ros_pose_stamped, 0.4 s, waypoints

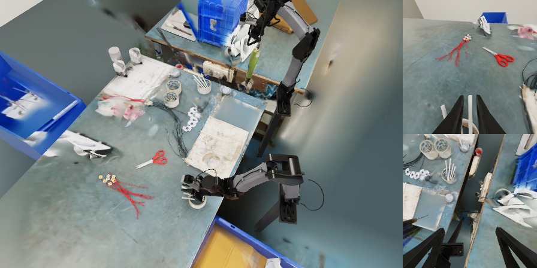R 268 -476 305, 46 1 -89, -3 -100 -2, 92. L 492 346 86, 89 -8 -44, -9 -100 1, 23. Camera 364 702 1161, 8 -52 -85, -99 -15 0
right_pose: {position: {x: 0.2683, y: -0.4757, z: 0.3047}, orientation: {x: -0.972, y: 0.016, z: -0.234, w: 0.007}}
right_gripper: {position: 0.0920}
left_pose: {position: {x: 0.4921, y: 0.3464, z: 0.0864}, orientation: {x: 0.849, y: -0.036, z: 0.527, w: 0.025}}
left_gripper: {position: 0.0231}

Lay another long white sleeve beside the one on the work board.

right_pose: {position: {x: 0.2683, y: -0.4755, z: 0.3048}, orientation: {x: -0.972, y: 0.016, z: -0.234, w: 0.007}}
left_pose: {position: {x: 0.4922, y: 0.3454, z: 0.0861}, orientation: {x: 0.849, y: -0.036, z: 0.527, w: 0.025}}
left_gripper: {position: 0.0121}
